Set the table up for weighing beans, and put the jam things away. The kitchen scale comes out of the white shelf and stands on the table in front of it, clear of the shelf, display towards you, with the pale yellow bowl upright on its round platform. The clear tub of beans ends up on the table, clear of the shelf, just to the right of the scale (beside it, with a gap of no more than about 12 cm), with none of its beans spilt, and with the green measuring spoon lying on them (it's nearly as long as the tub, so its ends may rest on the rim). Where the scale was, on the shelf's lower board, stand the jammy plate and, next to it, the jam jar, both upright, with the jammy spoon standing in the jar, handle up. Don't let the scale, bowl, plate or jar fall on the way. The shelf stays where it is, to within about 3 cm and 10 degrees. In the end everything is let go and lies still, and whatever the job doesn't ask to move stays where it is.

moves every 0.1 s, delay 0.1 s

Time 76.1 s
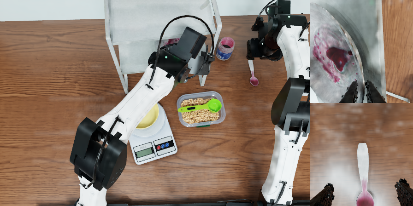C568 R583711371500598518600500501057 L510683353504581558494558419012

L501499500500500500519
L501501497
L500493491
L500485485
L499477479
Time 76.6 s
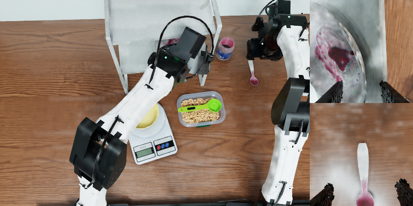C568 R583711371500598518600500501057 L510683352504582558494558419035

L500467478502500498500
L502462472505499496500
L503463465506499495500
L489465467506496493500
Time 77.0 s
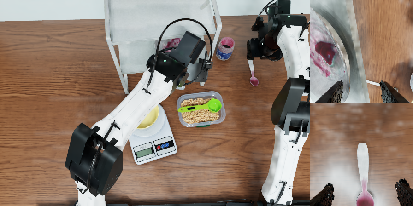C568 R583711371500598518600500501057 L508682345502585553492553416035

L475467472506494491500
L453463478508487485500
L437458483510482481500
L423456484513476477500
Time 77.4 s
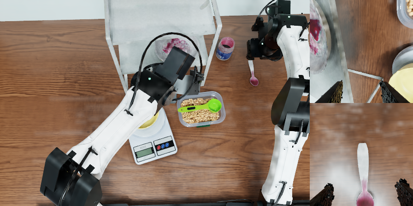C568 R583711371500598518600500501057 L495677333505583555504555416035

L422456483515474475500
L423460479517474476500
L424462479519473477500
L430466480519474481500
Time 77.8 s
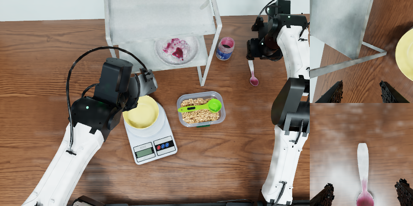C568 R583711371500598518600500501057 L466667327504572569540562433035

L435469482518475485500
L452474486514480490500
L464479489511485493500
L482483495508491496500
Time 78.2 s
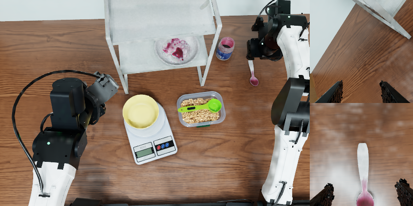C568 R583711371500598518600500501057 L449662322494563578560565452035

L491485498506495497500
L498486499505498498500
L498486500505498498500
L498485500506498499500
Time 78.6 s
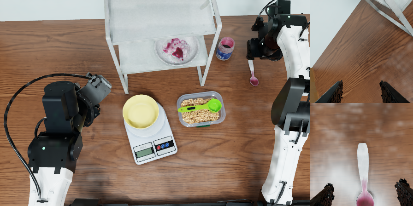C568 R583711371500598518600500501057 L446662321493562578563564455035

L497485499505497499500
L497487499505498499500
L497490500503498500500
L498493501
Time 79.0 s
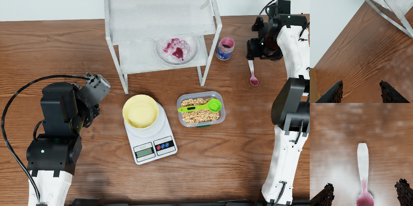C568 R583711371500598518600500501057 L446660321493559580564565458035

L499495501
L499495501
L500495501
L500495501
L500495501
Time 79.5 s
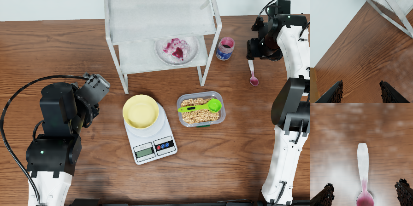C568 R583711371500598518600500501057 L445659321492559581564565459035

L500497501
hold
hold
hold
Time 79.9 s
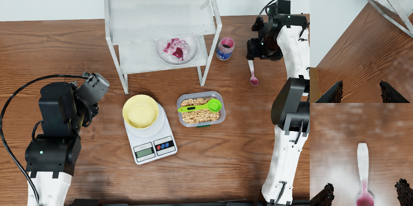C568 R583711371500598518600500501057 L445658321492558581564565460035

R500510502
R500521504
R500528503
R499534498496501501500
R499530497496501501500
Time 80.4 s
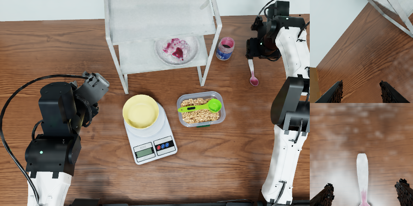C568 R583715374500598521600500501057 L445658321492558581564565460036

R499524498497501501500
R500519498
R500519498
R499516497
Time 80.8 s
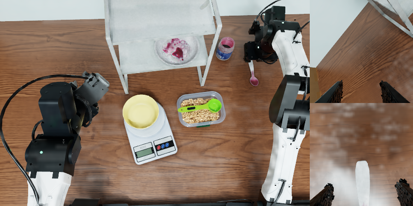C568 R583721375500598520600500501057 L445658321492558581564565460036

R499513496497501500500
R499510496
R500507496
R500507496
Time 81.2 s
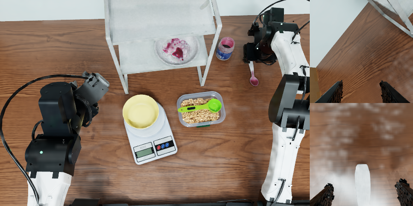C568 R583723375500598519600500501057 L445658321492558581564565460036

R500507496
R500507497
R500505498
R500504498
hold
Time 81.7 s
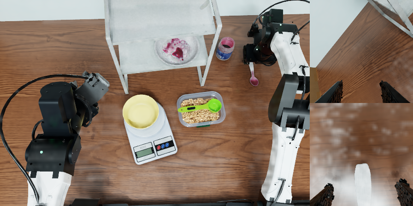C568 R583724374500598518600500500057 L445658321492558581564565460036

hold
hold
hold
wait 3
R500503501500499500460
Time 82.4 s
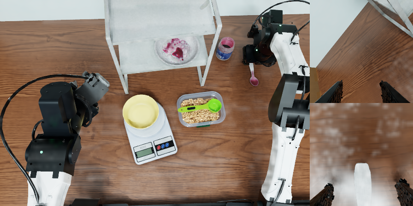C568 R583725374500598518600500500057 L445658321492558581564565460036

R500506501500499500460
R500506500500499500464
R500506499499499500482
R499507496
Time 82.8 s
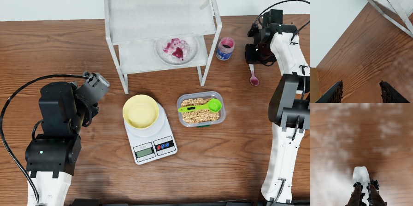C568 R583725375500598519600500500002 L445658321492558581564565460036

R499506496
R499506496
R499506496
R499499496
R499493496
R499485497
R500477500
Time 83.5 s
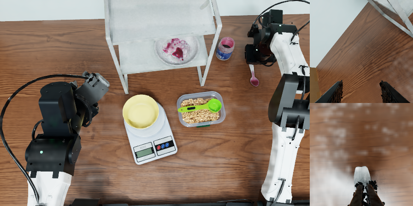C568 R583725373500599517600500500000 L445658321492558581564565460036

R500473505
R501470512506500500500
R501474512506500500500
R501477511506500500500
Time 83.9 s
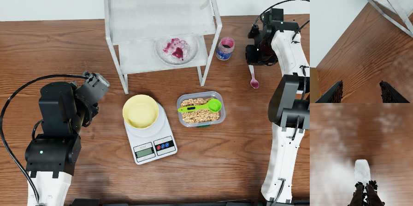C568 R583722371499599513600501500000 L445658321492558581564565460036

R501479511506500500500
R501480510506499500500
R501480510506499500500
R500480510506499500500
R500481510505500500500
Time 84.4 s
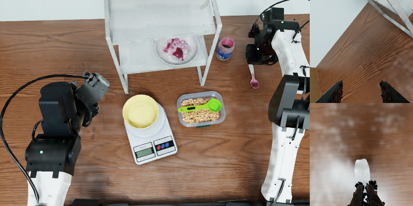C568 R583721371499599513600501500000 L445658321492558581564565460036

R500483508505500499500
R501487505503500499500
R501492501
R500492501
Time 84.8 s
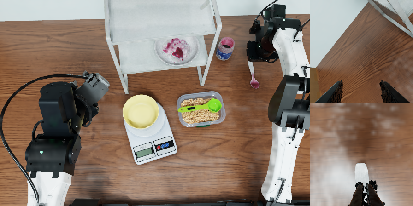C568 R583719373500599516600500500000 L445658321492558581564565460036

R500493501
R500493501
R500493501
R500495501
R500497500
hold
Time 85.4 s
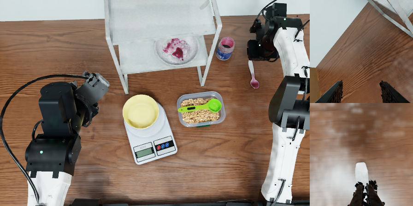C568 R583717374500598517600500500000 L445658321492558581564565460036

hold
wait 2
R500501500500500500540
R500501500500500500540
R500503499500499500528
